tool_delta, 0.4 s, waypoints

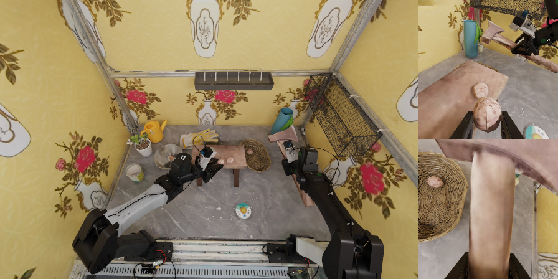R 372 719 454, 9 65 76, 93 -33 17, 38. L 26 647 393, 84 25 47, 50 -7 -86, 29. Camera 890, -2 77 63, 100 2 0

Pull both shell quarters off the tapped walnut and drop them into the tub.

R420516591515476536489 L518604432438525517489
